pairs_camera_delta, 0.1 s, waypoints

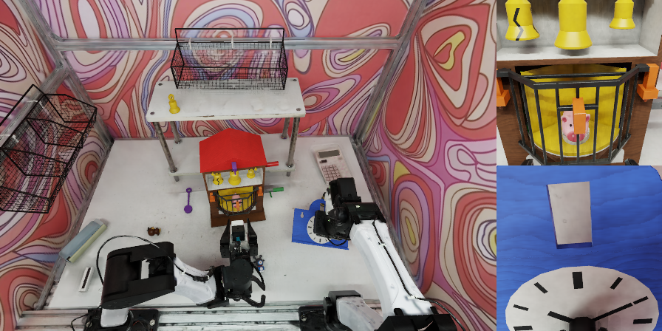R 228 194 793, -8 35 93, 98 21 1, 15. L -29 175 779, -6 -77 63, 100 -5 3, 50. Camera 873, -1 -63 -78

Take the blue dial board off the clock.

R: position x=+28 y=+46 z=+11 rotation rx=-9.2 ry=+2.0 rz=-1.6 grip=-15 | L: position x=+2 y=+2 z=-3 rotation rx=-0.1 ry=-0.1 rz=-0.4 grip=+1
